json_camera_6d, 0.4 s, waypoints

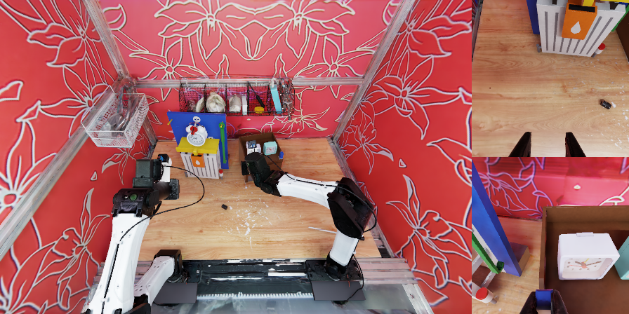R 57 6 874, -20 -42 88, 98 -15 15, 13. L -236 107 698, 1 2 100, 100 -2 -1, 29. Camera 862, -1 -66 -75
{"right": {"position": [0.057, 0.006, 0.874], "rotation": [-0.069, -0.893, -0.444, 0.978, -0.149, 0.148], "gripper": 0.013}, "left": {"position": [-0.236, 0.107, 0.698], "rotation": [-0.018, -1.000, 0.018, 1.000, -0.018, -0.006], "gripper": 0.029}}

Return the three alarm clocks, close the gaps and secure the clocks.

{"right": {"position": [0.058, 0.012, 0.886], "rotation": [-0.087, -0.902, -0.423, 0.979, -0.156, 0.131], "gripper": 0.000}, "left": {"position": [-0.236, 0.107, 0.698], "rotation": [-0.017, -1.000, 0.019, 1.000, -0.017, -0.007], "gripper": 0.030}}
